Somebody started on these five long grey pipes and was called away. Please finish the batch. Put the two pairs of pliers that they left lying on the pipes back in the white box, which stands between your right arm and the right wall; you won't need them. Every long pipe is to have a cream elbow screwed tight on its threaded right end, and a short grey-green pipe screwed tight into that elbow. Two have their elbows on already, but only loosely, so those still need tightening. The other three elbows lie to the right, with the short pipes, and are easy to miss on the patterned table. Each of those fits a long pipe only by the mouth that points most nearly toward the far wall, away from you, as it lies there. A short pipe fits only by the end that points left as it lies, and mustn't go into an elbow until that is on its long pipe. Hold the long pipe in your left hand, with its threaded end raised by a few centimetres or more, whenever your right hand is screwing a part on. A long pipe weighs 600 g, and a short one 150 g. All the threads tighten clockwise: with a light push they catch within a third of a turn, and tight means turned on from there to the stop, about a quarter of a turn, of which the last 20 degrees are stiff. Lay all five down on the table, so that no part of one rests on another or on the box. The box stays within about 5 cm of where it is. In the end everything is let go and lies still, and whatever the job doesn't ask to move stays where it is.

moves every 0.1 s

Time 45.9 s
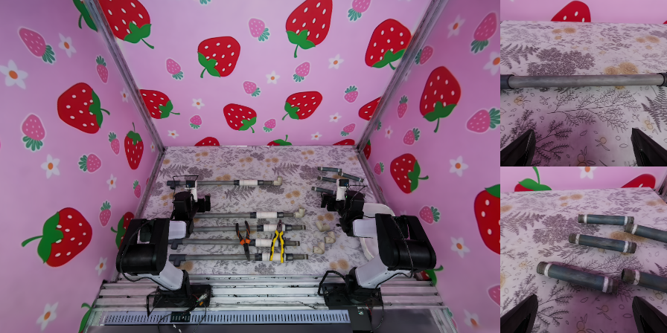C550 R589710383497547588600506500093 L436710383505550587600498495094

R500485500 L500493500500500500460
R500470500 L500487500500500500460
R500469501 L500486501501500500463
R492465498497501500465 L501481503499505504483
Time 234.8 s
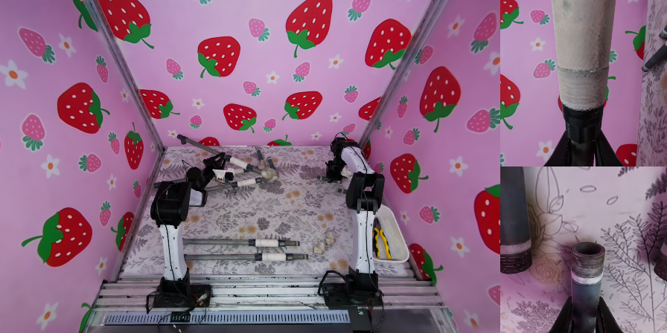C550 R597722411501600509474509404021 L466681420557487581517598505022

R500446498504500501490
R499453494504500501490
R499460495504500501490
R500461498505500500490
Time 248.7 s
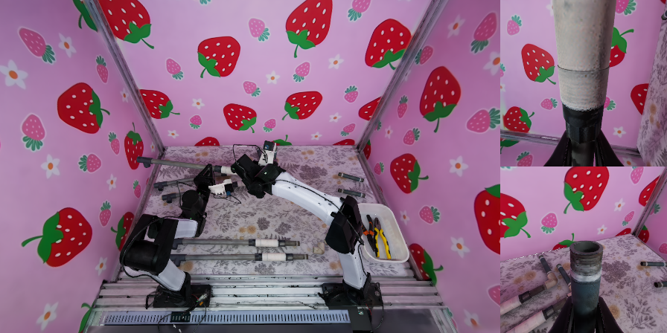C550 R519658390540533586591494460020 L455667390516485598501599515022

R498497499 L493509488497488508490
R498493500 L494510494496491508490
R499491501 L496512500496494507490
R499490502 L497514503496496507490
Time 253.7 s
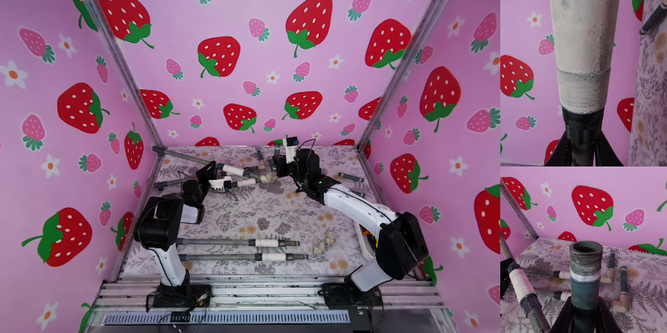C550 R521659394448530580585526545021 L457678404532493594504600506022

R481474484511463514490 L509496519503509496490
R482477484511463514490 L508496519503509496490
R482483484510463513490 L508497519503509496490
R482490483508462511490 L508498519503509496490
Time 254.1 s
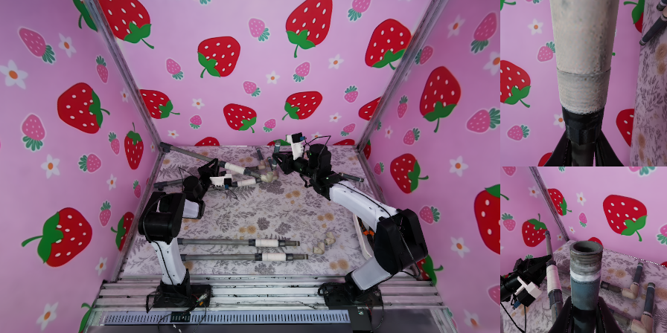C550 R520655394426518564566533567020 L460679409540492591507600506022

R483491482508462511490 L508499518503509496490
R485486481509463511490 L509499518503509496490
R487478482511463512490 L509498517503509496490
R489474481512463513490 L509498517503509496490
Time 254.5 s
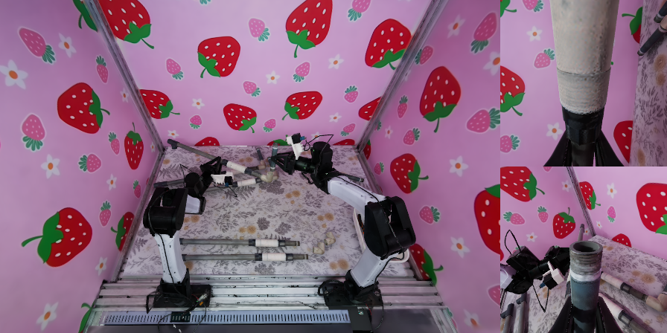C550 R518658394409510541542537583020 L462681413547491588511599504022

R491476481511463513490 L508498517503508496490
R492481479509464513490 L508498517502508496490
R494484479508464512490 L508499517502508496490
R496486479508467510490 L507500516502508496490
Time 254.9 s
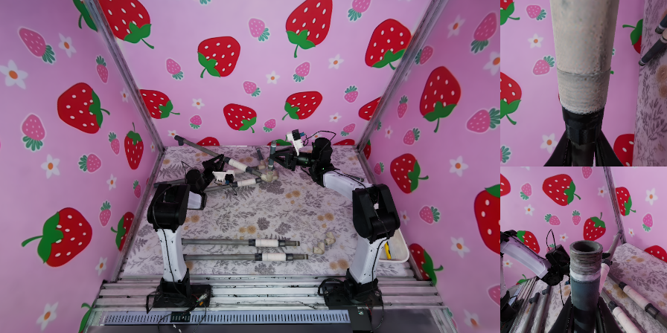C550 R516656394401496514512537592020 L465681417553489584514599504022

R498485480508473507490 L505500513502506497490
R501483481507481504490 L502500509501503498490
R502480483506488502490 L500499506
R502480488505493501490 L499497507
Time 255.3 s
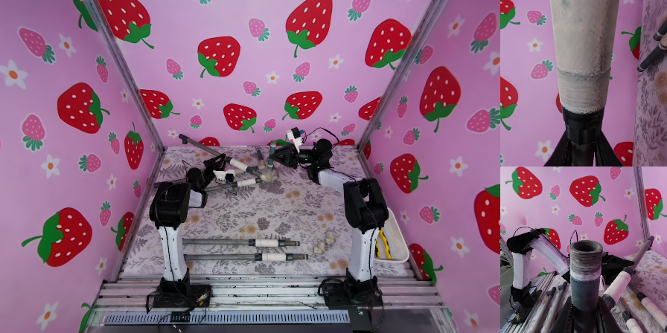C550 R516652391401490497494533594020 L467682418557489582515599503022

R502485493503495500490 L498497507
R502488496501496499490 L498497507
R502492496501497499490 L498498506
R501496497 L498500503
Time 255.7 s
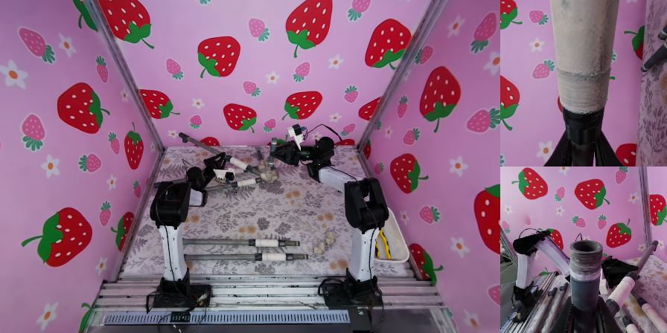C550 R516649391401490495492530595020 L467681420557488582516599504022

R500499496 L498501502
R500499496
R500499496
R500499496
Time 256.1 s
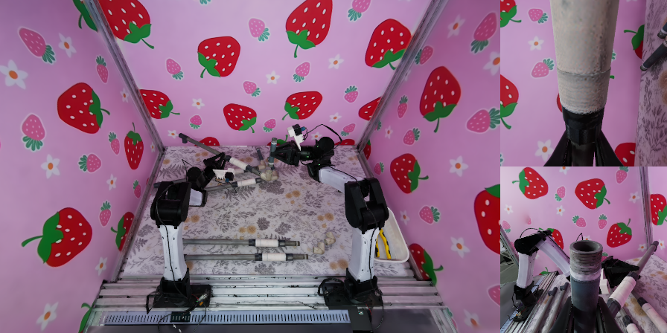C550 R516649391401490494492530595020 L466682420556488582516599504022

R500498497
R500498498
R500497498
R500497499
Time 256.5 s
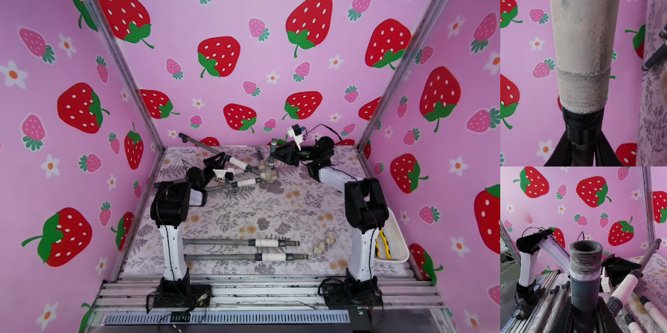C550 R516649390401491493490531594020 L466681420556487582516599504022

R500497499
R500497499
R500497499
R500497499
R500498499
R501497499
R499503494500502501490
R499508490500505502490
R498513489500505502490
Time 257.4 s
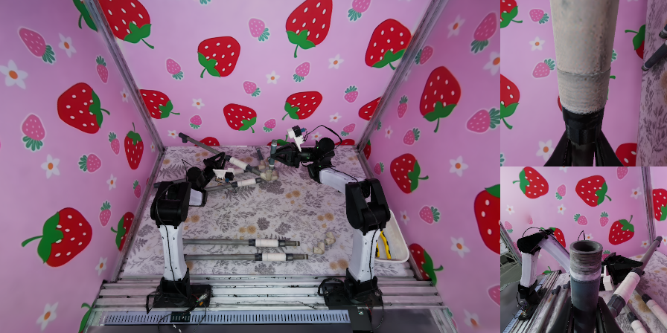C550 R516651389401491494491534594020 L466681420556487582516599504022

R498515492501504502490
R496516495503503502490
R496519495503503501490
R496516496503503501490
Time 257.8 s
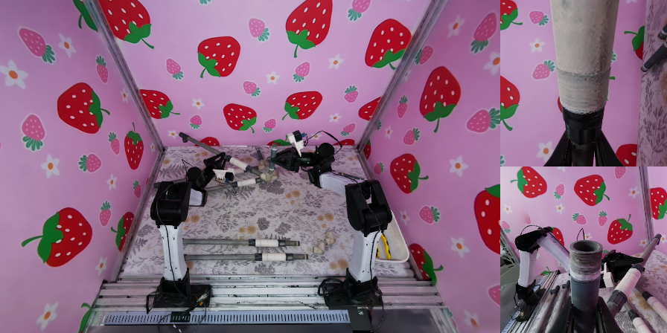C550 R516653387401490496493533594020 L467681420557487581516599504022

R497513497
R497510497501505499490
R497509498500508498490
R497509498499513496490
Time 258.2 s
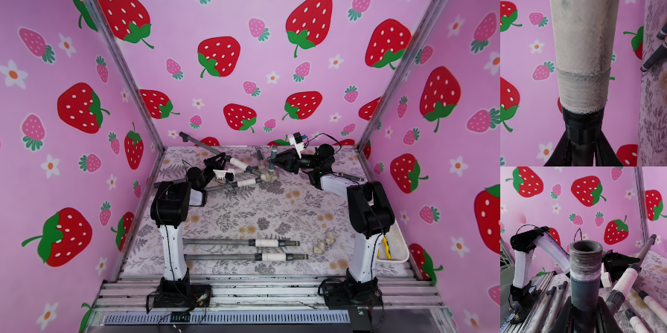C550 R516654386401490501498532595021 L467682420558487581515599504022

R497510500498516494490
R497513503497521493490
R497515505496524491490
R498518507495527490490
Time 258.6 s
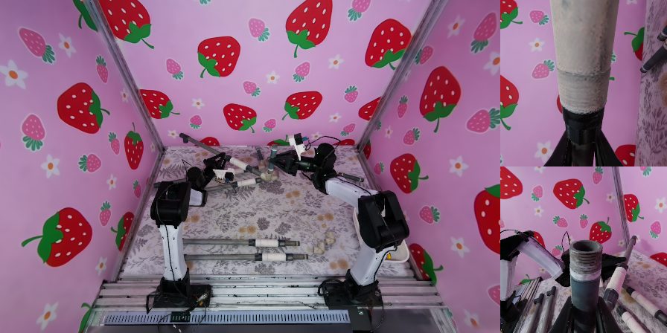C550 R516652386402495520517533593021 L467682420557487581517598503022

R499519507495528489490
R500519507495529489490
R501520507495529489490
R502520507495529489490
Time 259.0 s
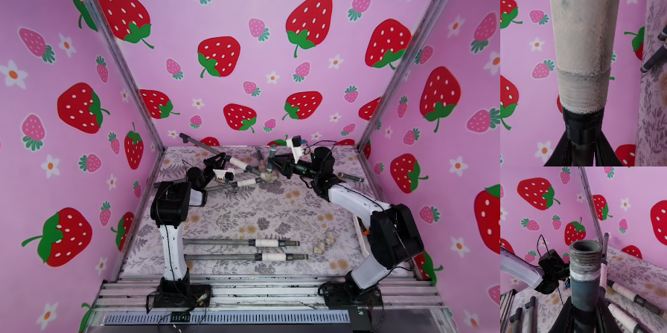C550 R515652386411504545544534583021 L467682420557487581517599504022

R503520507495529489490
R504520507495529488490
R505520507495529488490
R507520507495529488490
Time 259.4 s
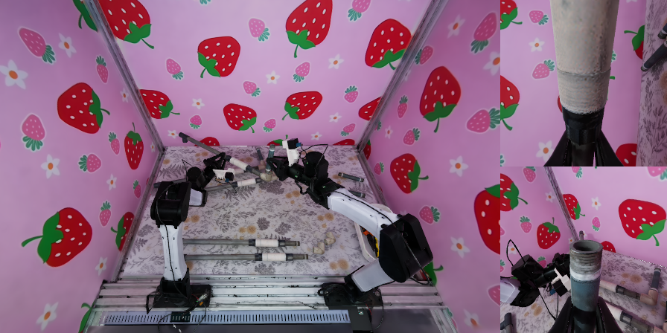C550 R514652386424512564564533570021 L467682420557487581516599504022

R508519507495530488490
R509518507495530488490
R508516506495530488490
R509515506494530489490
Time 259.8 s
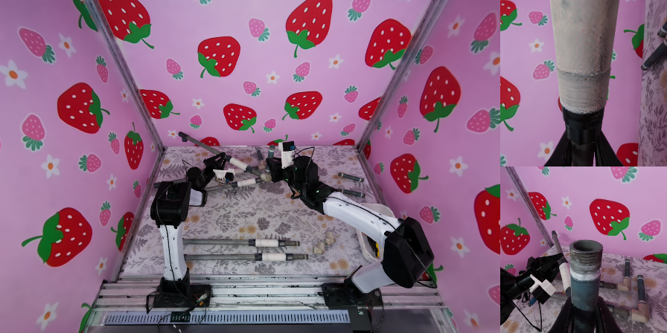C550 R514654387448521583585526546021 L467682420557487581515599505022

R509515506494530489490
R510517507494530489490
R509520507493531489490
R509521506493531489490
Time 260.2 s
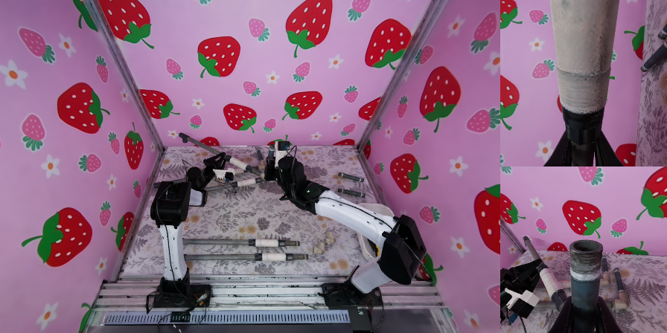C550 R515652387474527593596520521021 L467682420557487581516599504022

R509521505493531488490
R510521503494531488490
R511521502494531487490
R511521500494531487490
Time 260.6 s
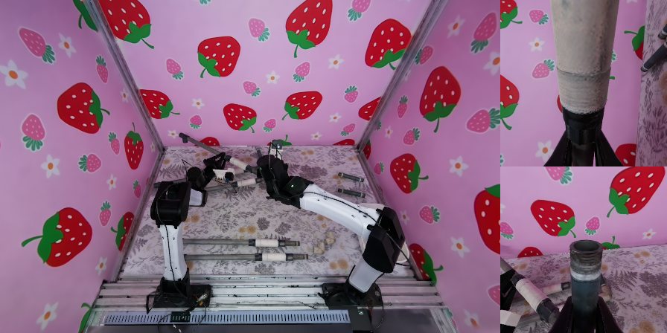C550 R515653388502532595599513493020 L467682420557487581516599504022

R512521499494531487490
R512521497494531486490
R514521495494531485490
R514521493495523486490 L492495488501494503490
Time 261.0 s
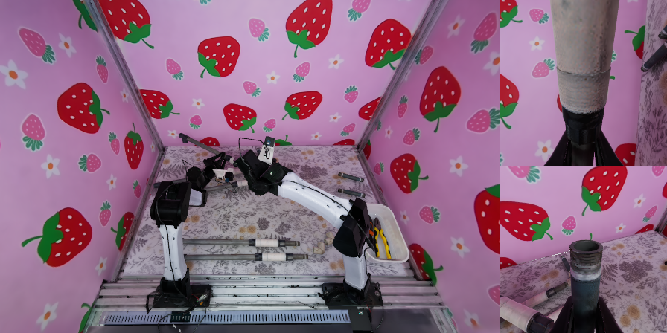C550 R514653390528536589594508467020 L466682420556487582517599504022

R516520491496515487490 L484490476502488505490
R518518489497509488490 L481488471502486506490
R513513494498506489490 L478479468504482506490
R507511497499504492490 L478473467507480507490
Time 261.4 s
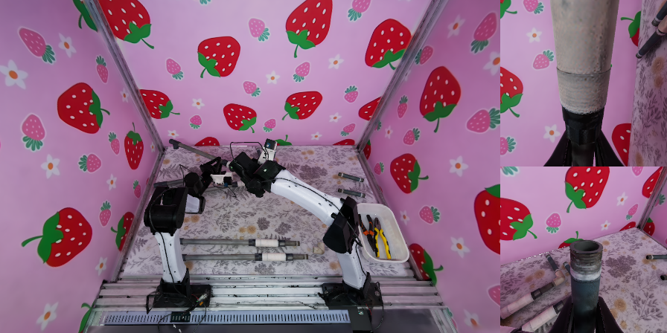C550 R518655388538537585591502459020 L461681412546491589511599504022

R503511499499502493490 L480476468506481506490
R500511500500501494490 L484478465505481507490
R500510501499501494490 L485480462505481506490
R501509500499501495490 L487484464504483506490
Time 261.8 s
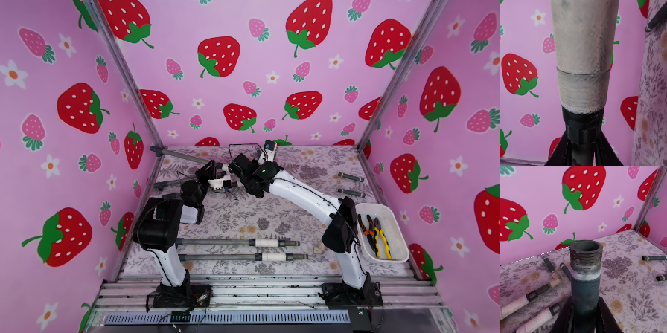C550 R518656388540535585590499457020 L456676402528491596502600509022

R500508500499500496490 L489483466504484505490
R501504500 L492483470504486504490
R500502500 L493483471505487503490
L493483474505489502490
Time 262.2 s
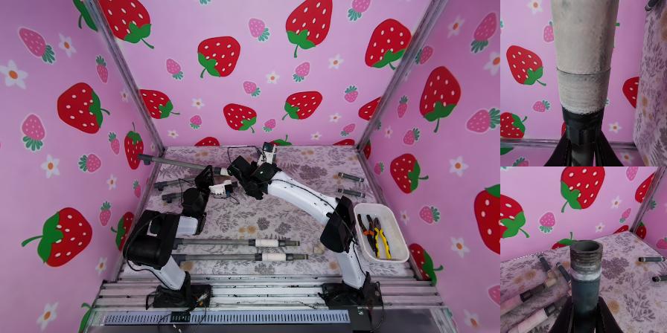C550 R518658388542533584590496457020 L454673393515492599494599509022

L494485479505491501490
R499496501 L495488485504494500490
R500494502 L497490490504496499490
R500491503 L497492493503498499490
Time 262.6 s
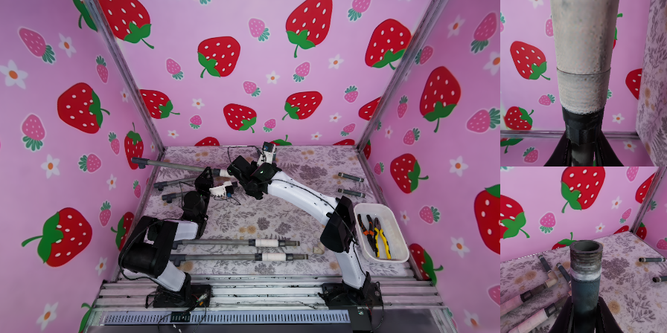C550 R518658388542533584590496457020 L453671390510491599491599510022

R500488503 L497493494503498498490
R500486503 L497493494503499499490
R500488503 L499496494
R501492503 L499498495
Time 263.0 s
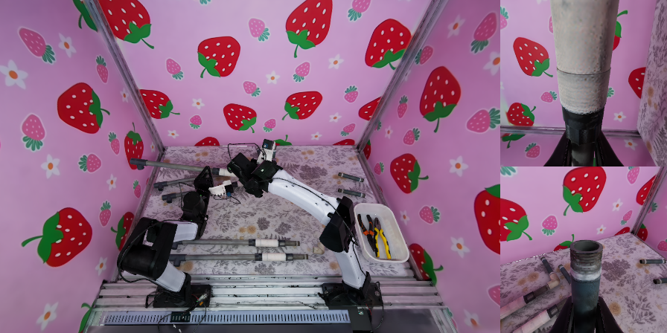C550 R518655388541533585591497458020 L452669389508489599493599512022

R501494502 L501500496
R502495502 L501500498
R503494502 L502499498
R503494502 L502499499
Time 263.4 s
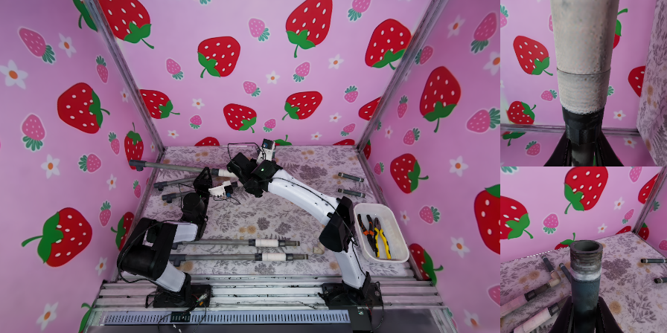C550 R517655388540535585591496458020 L452670389507489599493599512022

R503493502 L503498499
R503494502 L502498500
R503495502
R503498502
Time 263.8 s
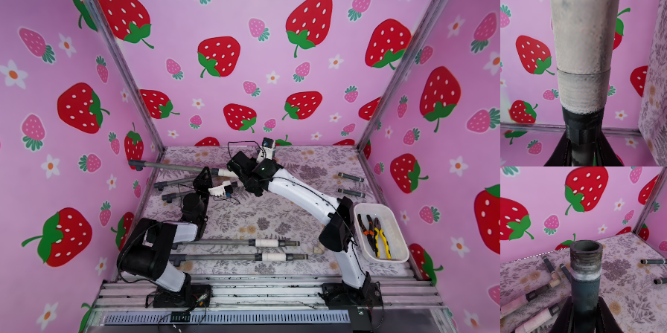C550 R517654388540535585591496459020 L452669389507487599493599513022

R503499502 L502501500
R502500501 L502502500
L501502500
R497500498
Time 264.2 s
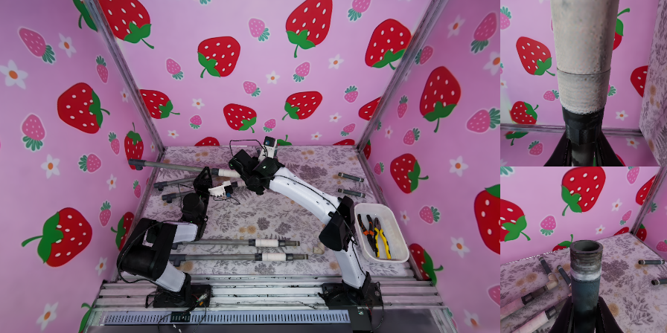C550 R519654389542535584590495457020 L452669388508487599492599513022

R497499498
R497499499 L501502500
R498499499
R498499499
R498500499
R498500499
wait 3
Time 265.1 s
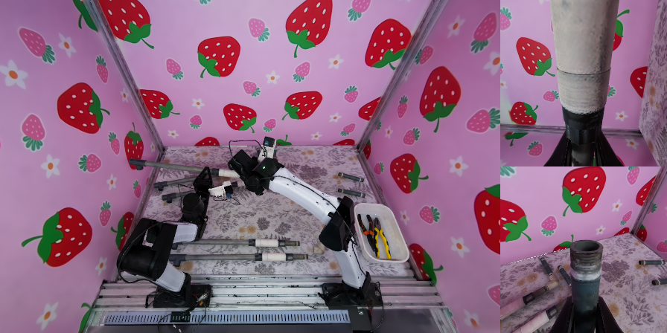C550 R518654389541534584590496458021 L452669388508487599492599513022

hold
R499501501501492503490 L501503506499502499490
R499501501501484506490 L501504510499504498490
R498496501502477509490 L503505515499507497490
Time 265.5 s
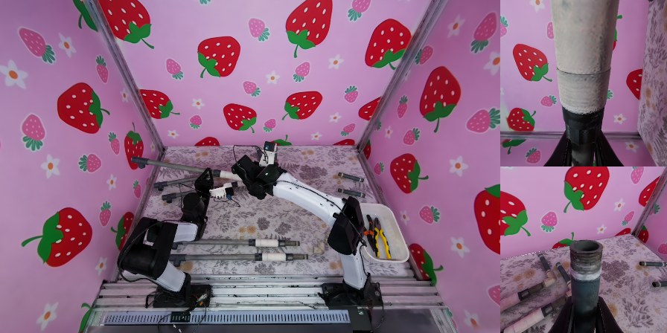C550 R520658388537534586593493463021 L454672389513491599490599510022

R490484504503472515490 L500499518501506494490
R485478509505469517490 L499494521503506493490
R482478510506467517490 L502491523504506494490
R480478508507466517490 L505491522504508495490
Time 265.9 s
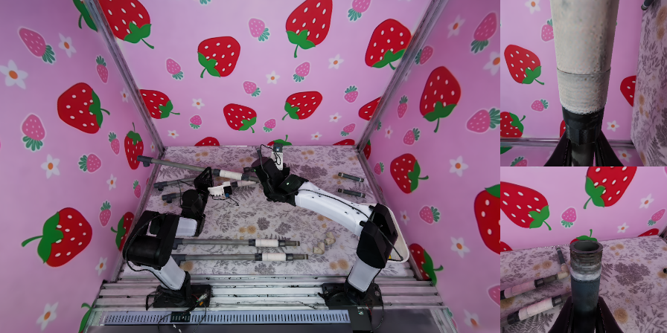C550 R522659388514537592599502484021 L453675393517493598495600508022

R478478506507465517490 L506492521504508495490
R477477504508464517490 L506491521504508495490
R476474502508463517490 L506493521504508496490
R477470500509463517490 L506495521503508496490
